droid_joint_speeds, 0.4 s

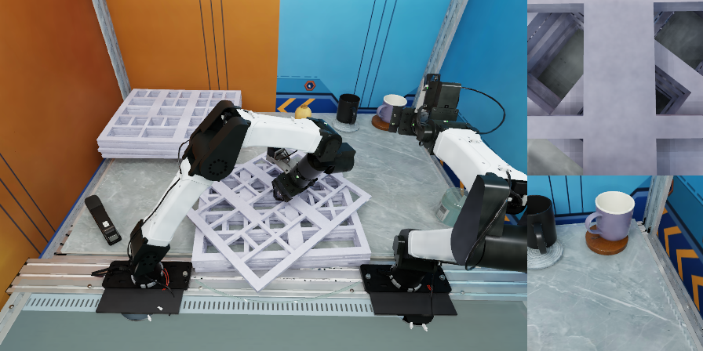R joints -8 55 43 -12 6 0, 334 -369 241, 89 -23 -39, -23 -97 4, 93. L joints -66 129 108 -80 -27 -112, 230 -25 66, 35 34 -87, 68 -73 -1, 60. Camera -385 33 676, 74 0 -67, 1 -100 1

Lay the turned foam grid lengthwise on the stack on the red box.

[0.00, 0.00, 0.00, 0.00, 0.00, 0.00, 0.00, 0.00, 0.01, 0.01, -0.01, 0.00, -0.01, 0.79]
